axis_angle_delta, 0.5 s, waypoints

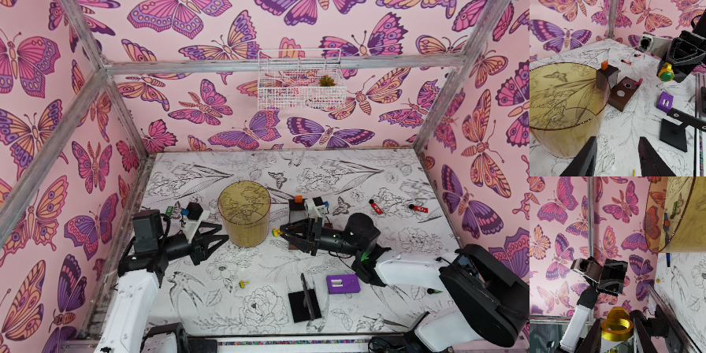R 245 21 224, 23 97 0, 5 -1 -100, 27. L 248 187 215, 44 -85 -30, -84 -51 20, 38. Camera -117 66 887, 64 0 -77, -2 -100 -2

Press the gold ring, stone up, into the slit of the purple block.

right position: -0.7 0.4 4.1; rotation: 0.99 0.05 -0.10 12.4; gripper: 2.3
left position: -2.5 -6.4 5.0; rotation: -0.35 -0.78 -0.51 27.3; gripper: 3.8
